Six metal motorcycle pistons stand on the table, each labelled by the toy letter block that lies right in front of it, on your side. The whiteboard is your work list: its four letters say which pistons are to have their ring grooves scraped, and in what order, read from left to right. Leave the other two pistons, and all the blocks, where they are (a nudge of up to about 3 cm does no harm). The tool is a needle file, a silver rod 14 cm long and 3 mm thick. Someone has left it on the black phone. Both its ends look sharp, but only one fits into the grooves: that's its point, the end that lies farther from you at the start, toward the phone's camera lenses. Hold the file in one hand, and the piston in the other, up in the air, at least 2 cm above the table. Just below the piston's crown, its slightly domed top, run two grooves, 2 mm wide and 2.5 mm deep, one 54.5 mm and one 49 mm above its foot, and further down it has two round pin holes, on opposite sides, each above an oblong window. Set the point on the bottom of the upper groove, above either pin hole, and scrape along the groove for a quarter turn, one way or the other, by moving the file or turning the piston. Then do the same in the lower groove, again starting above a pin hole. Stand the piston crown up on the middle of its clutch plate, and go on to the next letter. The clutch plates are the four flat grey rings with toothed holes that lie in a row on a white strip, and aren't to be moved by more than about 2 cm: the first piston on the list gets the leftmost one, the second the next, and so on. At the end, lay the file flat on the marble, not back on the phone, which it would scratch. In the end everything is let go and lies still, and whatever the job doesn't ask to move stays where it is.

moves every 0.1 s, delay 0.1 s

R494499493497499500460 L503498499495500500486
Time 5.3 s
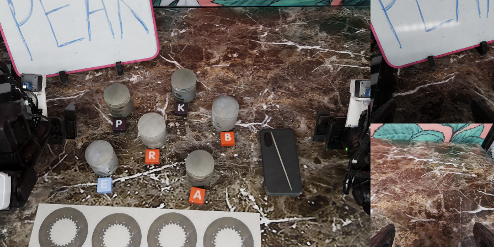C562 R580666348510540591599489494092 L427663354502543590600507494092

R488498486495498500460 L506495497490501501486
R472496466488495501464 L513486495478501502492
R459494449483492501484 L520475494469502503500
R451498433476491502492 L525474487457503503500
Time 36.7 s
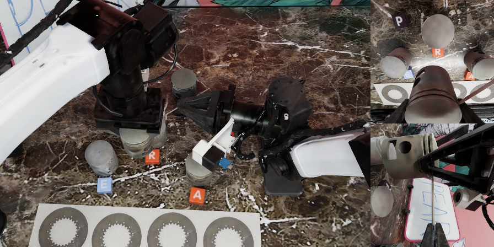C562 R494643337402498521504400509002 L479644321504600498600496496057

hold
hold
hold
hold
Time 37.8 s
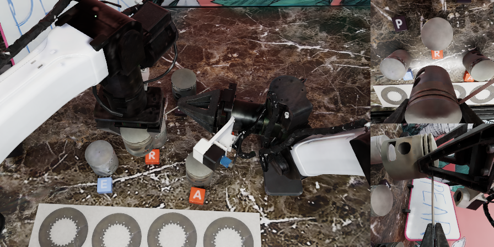C562 R495642338402498521504401510002 L479643322505600500600495496057

R510500509501504500498 L498501498
R507500507507503499498 L496501495498516503490
R506500507513503497498 L495501494498531503490
R506501507512504497498 L495501495498554503490
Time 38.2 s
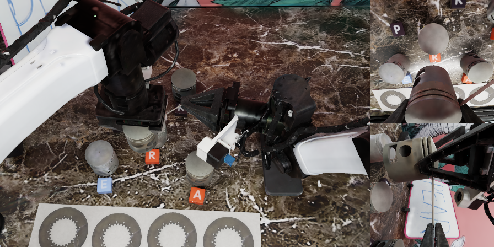C562 R496642338402498520504400507002 L480643323506600502599494486057

R506502509509505498498 L495501495498571503490
R507503511505506498498 L497501495498583503490
R507504511503507498498 L497501494498589503490
R507504512502507498498 L497501494498592503490
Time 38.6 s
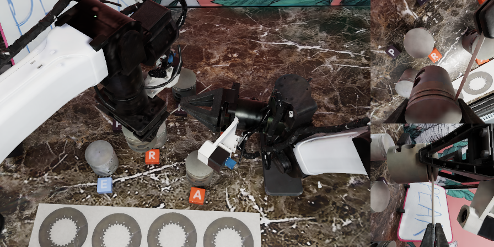C562 R496641337402497518503400500002 L479643322504600499567497425057

R507505513501507498498 L497501494497593502490
R505505510500506499498 L498501494497583502490
R502505506499505499498 L499500494497574502490
R498506501 L499500494497550501490
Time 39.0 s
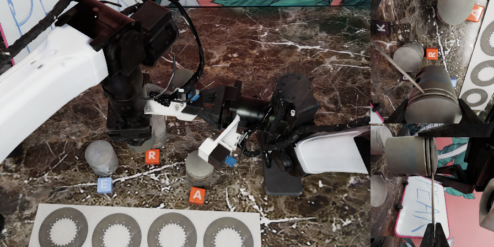C562 R497640340402496521503400497002 L477644322501600498491498400057

R496507498498501498498 L499500494497531501490
R498508498 L499500494496516500490
R498508497498500498498 L500500493496509500490
R498508497497500498498 L500500494496505500490
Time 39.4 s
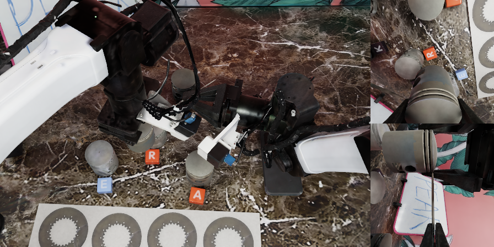C562 R497640340403496523503400496002 L477644323499600498468498405057

R498508497497500498498 L500500493496503500490
R498508497497500498498 L500500494497501500490
R498508497497500498498 L501500496
R498508497497499498498 L502500497
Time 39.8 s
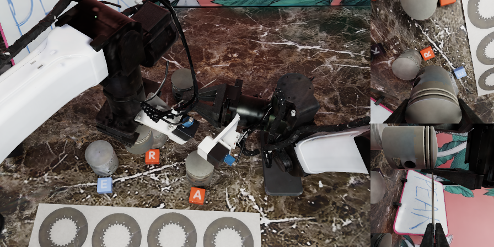C562 R497640340403496523503400496002 L476644321498600496465496406057

R498507497497499499498 L502500499
R498505497
R499504497
R500504498
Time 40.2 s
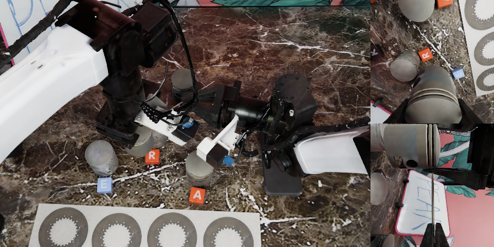C562 R497641340403497522502400497002 L476644321499600495465495406057

R500504499
R500503499
R500502499
R500502500
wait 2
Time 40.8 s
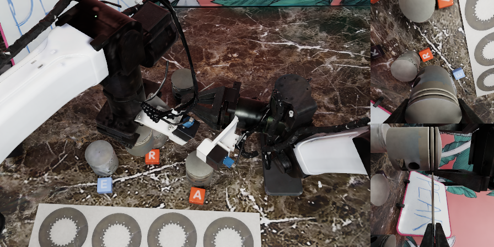C562 R497641339403498522502400498002 L477644321499600495465495406057

hold
R497501498501499499498
R495501495503499499498
R492501493503498499498
R492501492503497499498
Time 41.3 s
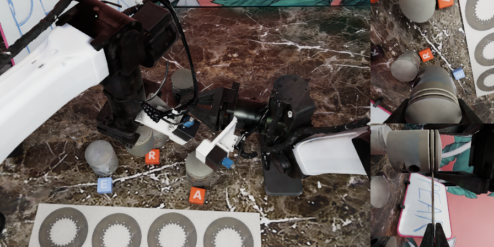C562 R495642338402498521502400498002 L477644321499600495466495406057

R495500495505498499498
R496500497508499498498
R497500498507499498498 L502500502
R497501498506499499498 L502500502
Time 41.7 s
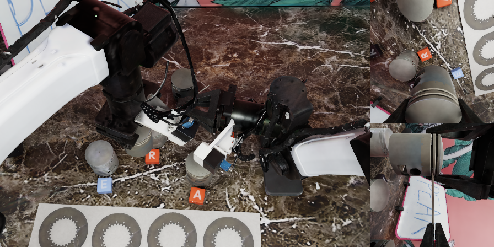C562 R494642338402498520501400494002 L476644321498600494466494406057

R498500498498499500498 L502500502
R499500499492500502498
R499500499492500502498
R499500499495500501498
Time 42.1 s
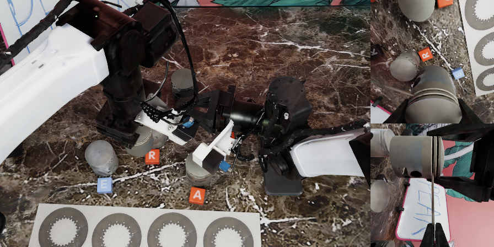C562 R494642337402499520501400499002 L476644321498600495466494406057

R499498500501500500498
R500498501505500500498
R500498501505500500498
R500498501505500500498
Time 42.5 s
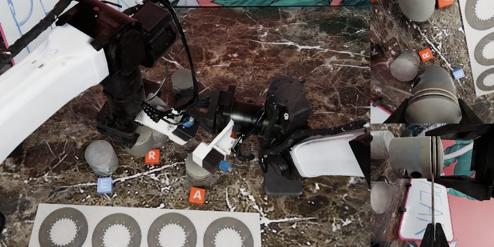C562 R494642337402499521501400499002 L476644321498600495466495406057

R500498501504500500498
R500498501503500500498
R500498501503500500498
R500498501503500500498
hold
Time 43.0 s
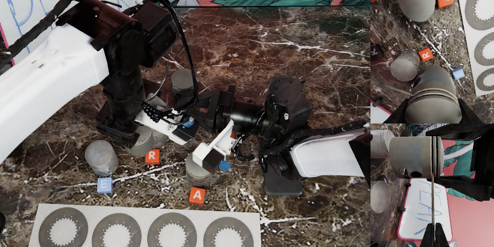C562 R494642338402498521501400498002 L476644321498600495466495406057

hold
hold
hold
R499499500
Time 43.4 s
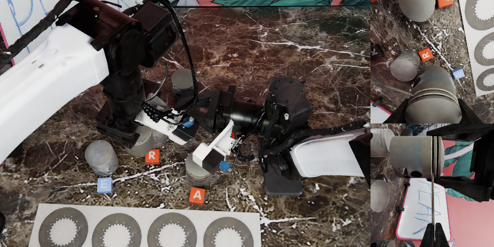C562 R494642338402498520501400496002 L476644321498600495466495406057

R498499498
R498499499 L500500499499488500490
R498500498 L500500499500476499490
R498500498 L500500499500458499490
R498500498 L500500500500445499490
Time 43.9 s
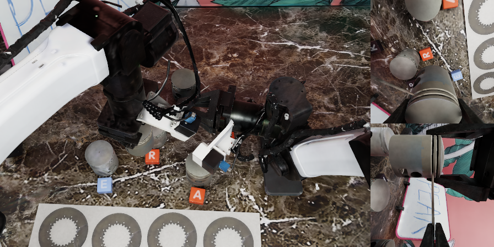C562 R495642338402498521501400496002 L477644321499600495483495402057

R498500497 L499500499500436500490
R497500497 L499500500500431500490
R498500496 L498500500500429500490
R498500496 L498500500500428501490
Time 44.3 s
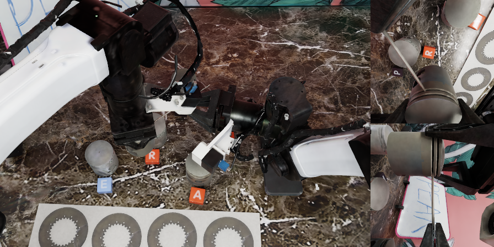C562 R495642338403498522501400496002 L478644320502600495543495410057

R498500496 L498500501500427501490
R498500496 L498500501501426501490
R499500497 L498500502501434501490
R499500497 L498500503501442501490
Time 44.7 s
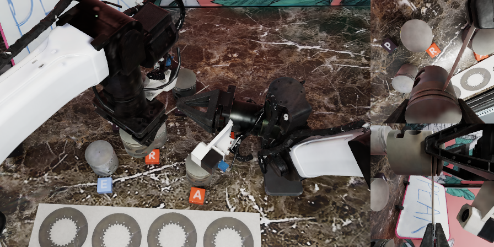C562 R494642338402498522501400495002 L478644320504600496590495457057

R500500499 L498500503502461501490
R502499500 L498500504502476501490
R502499501 L498500505503488501490
L498500505503493501490
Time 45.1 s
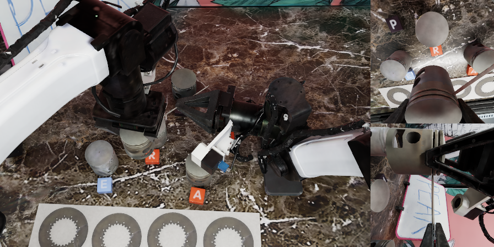C562 R494642338402498521501400496002 L479644320504600496599495487057

L498500506503496501490
L498500506503498501490
L498500506503499501490
L498500505503500501490
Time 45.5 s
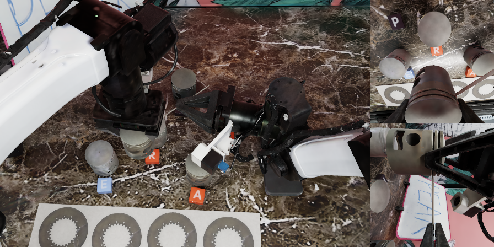C562 R494642338402498521501400496002 L479644320504600497599496490057

L499500505
L499500503
hold
hold
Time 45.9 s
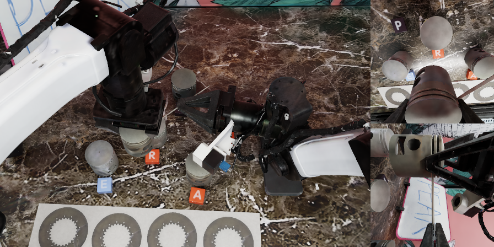C562 R495642338402498520501400496002 L478644321503600499599497490057

hold
hold
hold
R503499504500502500498
R508499508
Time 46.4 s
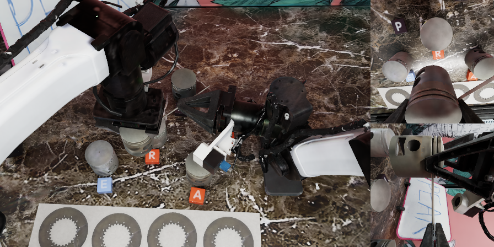C562 R495642338402499521501400497002 L479644322503600499599497490057

R520498518500507501498
R530498528498510501498 L499499498
R536498533497513502498 L491499489
R538499534495514502498 L483499481497500502490
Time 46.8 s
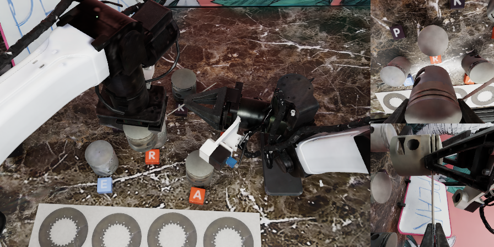C562 R501642342403498525502400498002 L480644323505600502599495490057

R529500526495512502498 L467498466497500502490
R521501519496509501498 L456493456
R513501513497507501498 L444491447
R509501510498506500498 L439491445
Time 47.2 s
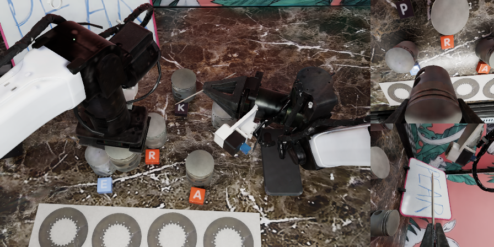C562 R507642347405498531503400502002 L467645310504600500599496491057

R507501509499506500498 L439496444
R507501509499506500498 L440501443
R507501509499506500498 L449518449497503501490
R507501509499506500498 L457533455496503502490
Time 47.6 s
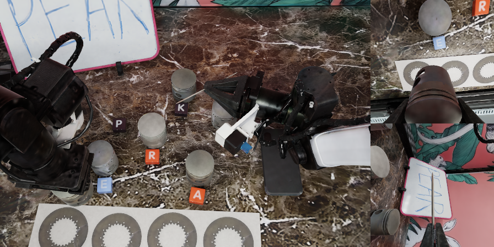C562 R507642347405498531503400502002 L448645294506600504600495493057

R506501508500505500498 L473546470496504502490
R505501507500504500498 L486550485497504501490
R503501504 L497541499500504500490
R501501502 L501533506502502499490
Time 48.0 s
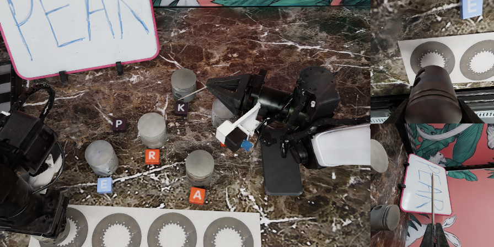C562 R509642349406498535503400502002 L440661283503600498600497491057

L502520508502501499490
L501514506
L500507503
L499505500
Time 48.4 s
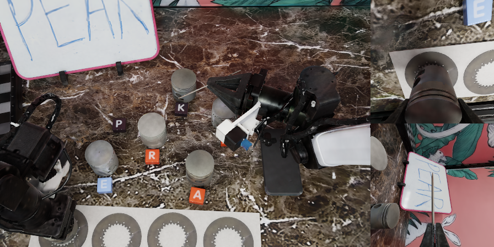C562 R509642349406497535503400502002 L441666286505600502599496490057

L498503498
L497502496497500501490
L497502495496500501490
L497502494496501501490
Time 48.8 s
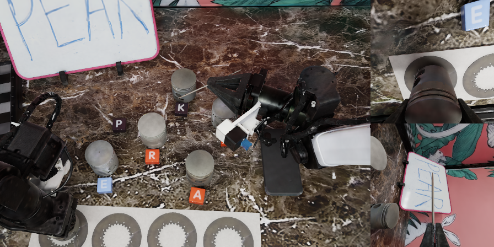C562 R509641349406497535504400502002 L441666287505600503599495490057

L497502495496501501490
L498501495497501501490
L499501496
L500500497
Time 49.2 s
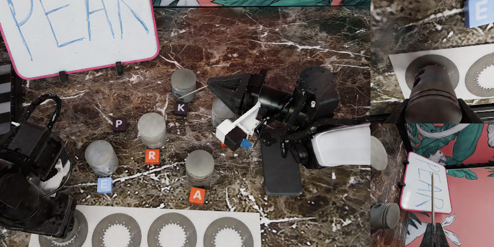C562 R509642349406497535503400502002 L440667286504600501599496489057

L500500498
hold
hold
hold
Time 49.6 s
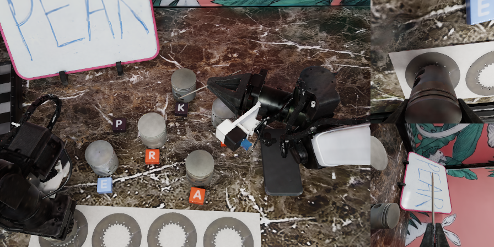C562 R509642349406497535503400502002 L440667286504600500599496489057

hold
L501505500
L500509500
L500508501
L501504504
L502502505502500499518
